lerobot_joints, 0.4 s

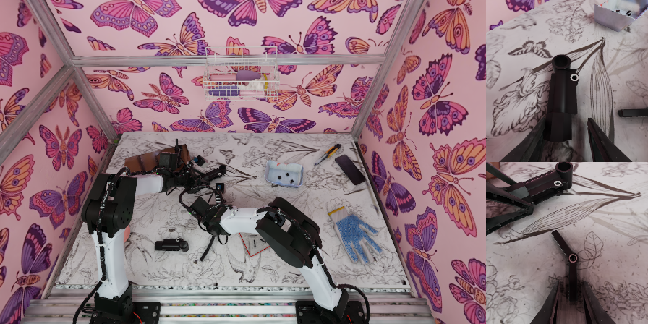R joints 57 122 77 -17 37 49, 346 32 17, 70 -3 -72, -4 -100 1, 26. L joints -11 125 73 4 37 33, 481 110 22, 41 -69 -59, -85 -52 2, 51. Camera -116 -51 884, 62 0 -78, 0 -100 -1
{"right_j1.pos": 56.7, "right_j2.pos": 122.4, "right_j3.pos": 76.7, "right_j4.pos": -16.6, "right_j5.pos": 37.3, "right_j6.pos": 48.7, "right_grip.pos": 29, "left_j1.pos": -10.7, "left_j2.pos": 124.9, "left_j3.pos": 73.0, "left_j4.pos": 4.0, "left_j5.pos": 36.9, "left_j6.pos": 33.0, "left_grip.pos": 56}

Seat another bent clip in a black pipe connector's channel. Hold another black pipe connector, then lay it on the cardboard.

{"right_j1.pos": 56.7, "right_j2.pos": 122.8, "right_j3.pos": 76.5, "right_j4.pos": -16.7, "right_j5.pos": 37.5, "right_j6.pos": 48.4, "right_grip.pos": 29, "left_j1.pos": -10.7, "left_j2.pos": 124.9, "left_j3.pos": 73.0, "left_j4.pos": 4.0, "left_j5.pos": 36.9, "left_j6.pos": 33.0, "left_grip.pos": 57}
